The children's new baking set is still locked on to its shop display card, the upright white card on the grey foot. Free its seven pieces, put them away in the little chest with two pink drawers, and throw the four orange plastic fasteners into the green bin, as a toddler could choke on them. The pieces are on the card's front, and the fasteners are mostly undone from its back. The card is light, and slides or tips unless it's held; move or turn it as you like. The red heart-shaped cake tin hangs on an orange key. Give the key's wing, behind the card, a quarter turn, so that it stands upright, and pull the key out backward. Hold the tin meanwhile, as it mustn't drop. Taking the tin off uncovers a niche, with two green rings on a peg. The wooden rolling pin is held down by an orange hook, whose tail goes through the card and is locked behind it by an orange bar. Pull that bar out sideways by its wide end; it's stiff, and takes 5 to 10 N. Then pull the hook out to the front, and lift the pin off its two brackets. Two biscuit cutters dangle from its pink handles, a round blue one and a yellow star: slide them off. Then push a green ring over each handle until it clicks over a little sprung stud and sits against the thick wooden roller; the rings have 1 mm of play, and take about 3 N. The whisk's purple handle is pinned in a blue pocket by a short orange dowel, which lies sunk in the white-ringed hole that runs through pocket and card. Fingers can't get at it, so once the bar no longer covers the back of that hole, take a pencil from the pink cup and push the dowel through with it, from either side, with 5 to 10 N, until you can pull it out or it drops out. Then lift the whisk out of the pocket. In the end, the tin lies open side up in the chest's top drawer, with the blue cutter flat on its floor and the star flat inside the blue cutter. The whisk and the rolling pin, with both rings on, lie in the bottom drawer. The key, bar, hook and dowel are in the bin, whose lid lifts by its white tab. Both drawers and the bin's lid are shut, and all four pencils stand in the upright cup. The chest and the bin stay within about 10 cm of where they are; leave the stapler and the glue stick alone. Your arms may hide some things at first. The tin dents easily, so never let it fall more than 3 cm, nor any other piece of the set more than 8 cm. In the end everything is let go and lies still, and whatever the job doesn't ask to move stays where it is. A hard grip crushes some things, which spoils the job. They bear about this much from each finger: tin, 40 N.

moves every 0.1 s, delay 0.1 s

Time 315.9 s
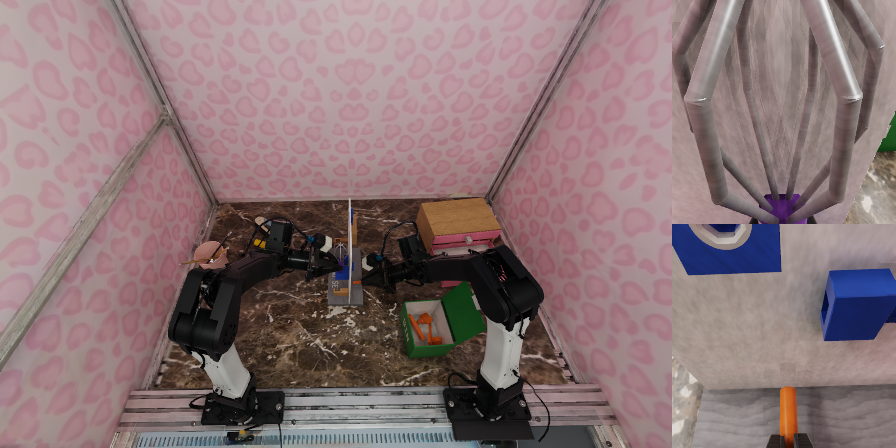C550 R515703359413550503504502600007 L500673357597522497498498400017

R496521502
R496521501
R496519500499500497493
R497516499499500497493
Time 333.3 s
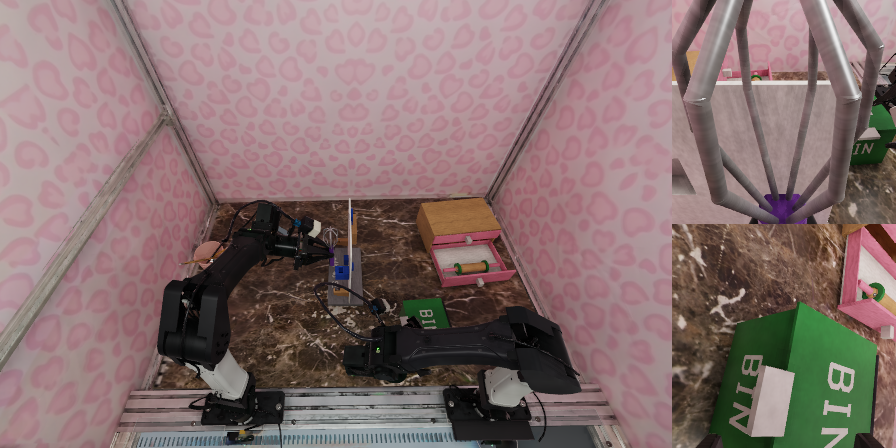C550 R542684317537566565573436523065 L494657357598521497497498400017

R502499500
hold
R498499500
R498499500
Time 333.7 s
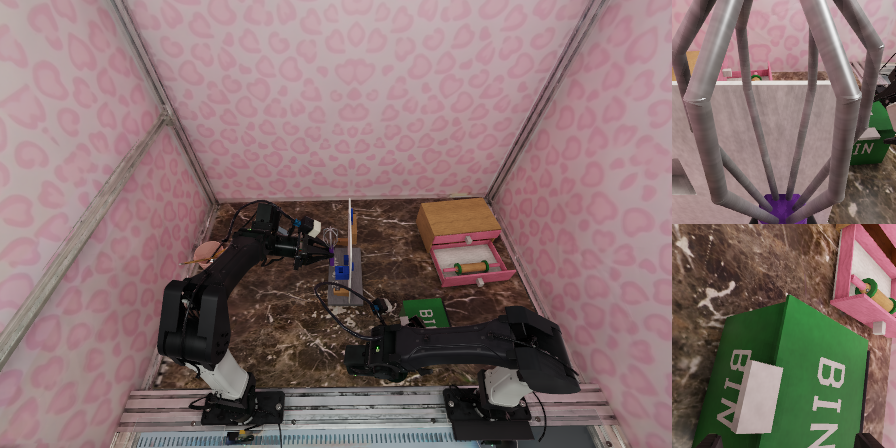C550 R543684317539566564572434523065 L494657357598521497497498400017

R498500500
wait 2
R497495500497502507500 L498489501508499500490
R496490499494505514500 L497478502516498499490
R495484499491506520500 L496469502523497499490
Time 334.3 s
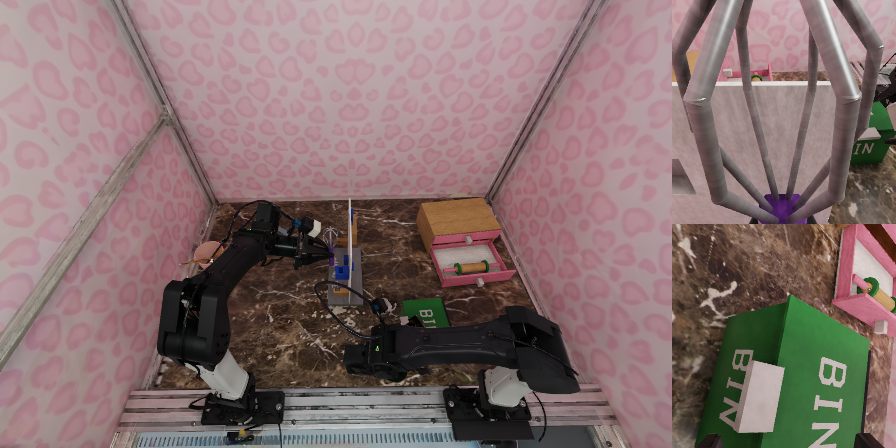C550 R543683317539567563573436523065 L494656357598521498498500400017

R495480498489507524500 L496465502527497498490
R494480498488506525472 L497467503528497499490
R493482497488505524472 L498470504528496499490
R492482496488504524485 L500471503528496499490
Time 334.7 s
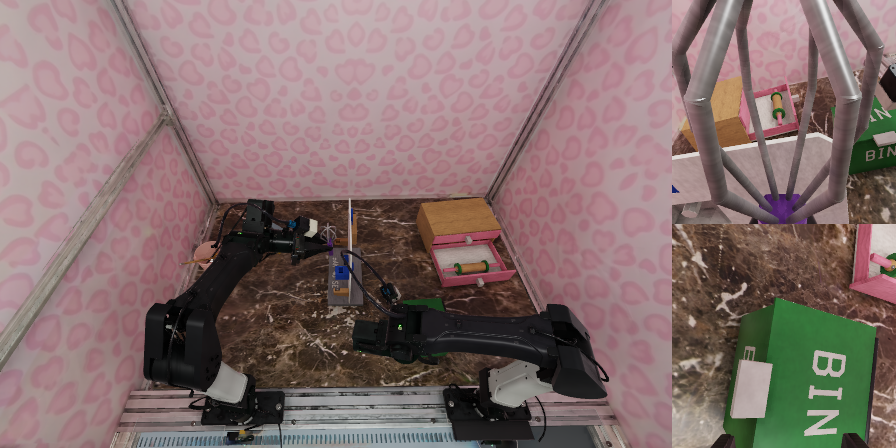C550 R543677317529580552587456520046 L493645355598519504500524403017

R491481496488503525500 L502471502528496499490
R490479497488503526500 L506470500529496498490
R490478497488503527500 L510471499529497498490
R489477497489502527500 L515473495529497497490
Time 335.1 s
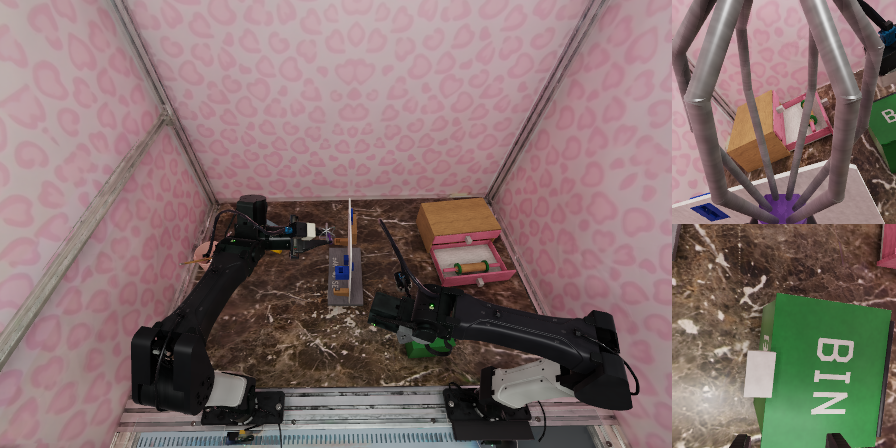C550 R543671317514590541596478516038 L494636354598515512503549413017

R488476496489502527500 L518472495529497496490
R488475497490501528500 L523475491529497495490
R488473497491501528500 L526474490530497493490
R487474497492501527500 L531478486528497491490
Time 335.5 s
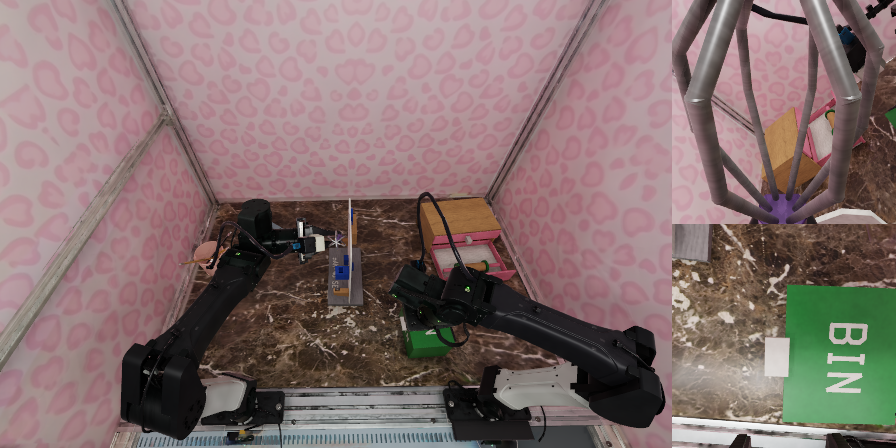C550 R544665316495596529600502508038 L500630349599509514504570428017

R486473498493500526500 L532480484526497489490
R485477499495499523500 L528482487522496490490
R486477500496499521500 L526482485518496488490
R486476500497499521500 L525482482516495486490
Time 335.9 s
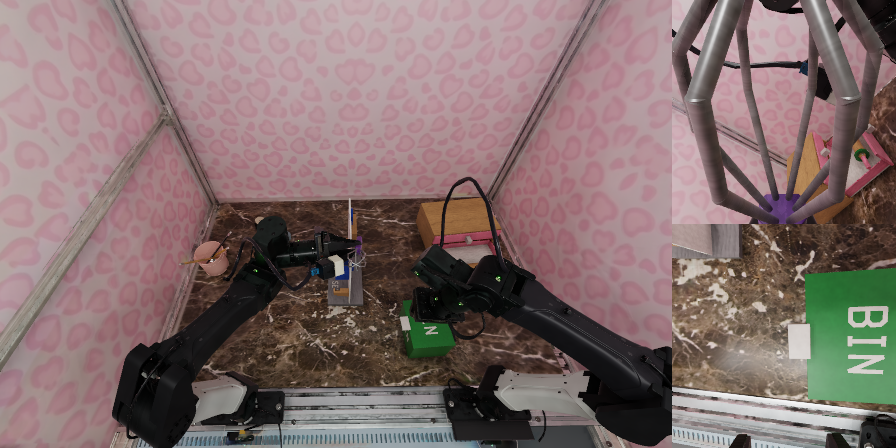C550 R544660316478595521598522500038 L511629341599500511507582444017

R486474501498500522500 L527485476515496485490
R487473501498501522500 L524485473513496483490
R487472501498501523500 L520484472511495482490
R487471503499501523500 L517484471509495481490
